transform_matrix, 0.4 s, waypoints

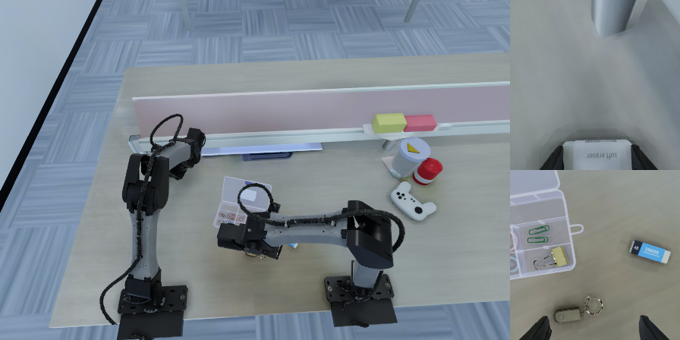R 137 -35 87, 35 -15 -93, -42 -91 -1, 70. L 470 307 17, 27 60 -76, 92 -38 2, 51. Camera -167 5 944, 55 -2 -83, -5 -100 -1
right matrix: 0.840 -0.417 0.347 0.137 -0.388 -0.909 -0.152 -0.035 0.379 -0.007 -0.926 0.087; gripper: 0.070
left matrix: 0.274 0.925 0.265 0.470 0.708 -0.380 0.595 0.307 0.651 0.025 -0.759 0.017; gripper: 0.051

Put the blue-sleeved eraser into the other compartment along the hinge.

right matrix: 0.699 -0.660 0.276 0.154 -0.609 -0.751 -0.253 -0.119 0.374 0.009 -0.927 0.069
left matrix: 0.309 0.922 0.235 0.464 0.721 -0.388 0.574 0.303 0.620 -0.008 -0.785 -0.002; gripper: 0.044
